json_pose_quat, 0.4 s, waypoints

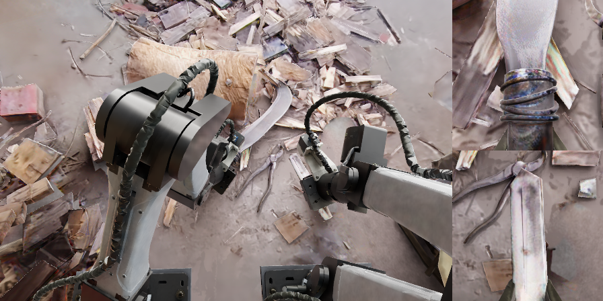R 205 -198 120, 24 10 -97, 35 -94 -1, 25. L 286 -5 20, 41 -35 -84, -65 -76 0, 29. Camera 63 11 725, 36 -3 -93, -3 -100 2
{"right": {"position": [0.205, -0.198, 0.120], "rotation": [0.027, -0.976, -0.174, -0.129], "gripper": 0.025}, "left": {"position": [0.286, -0.005, 0.020], "rotation": [0.099, 0.899, -0.332, 0.267], "gripper": 0.029}}

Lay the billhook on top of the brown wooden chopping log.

{"right": {"position": [0.204, -0.198, 0.120], "gripper": 0.000}, "left": {"position": [0.281, -0.027, 0.047], "rotation": [0.135, 0.860, -0.399, 0.286], "gripper": 0.000}}
